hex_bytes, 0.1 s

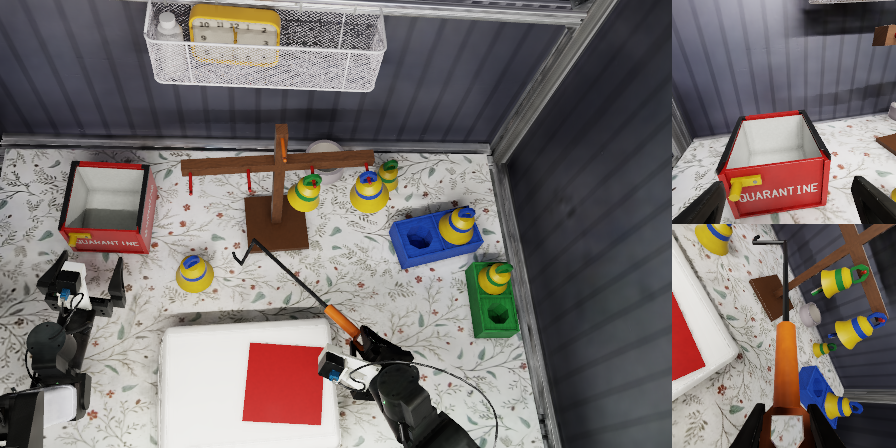R 161 990 256, -32 48 82, 40 -72 57, 32. L -314 1047 396, 8 0 100, 99 7 -8, 92. Camera 1205, 11 90 43, 99 -12 0

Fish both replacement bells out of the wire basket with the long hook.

7D181782284E81782CFFF800800800800800800000
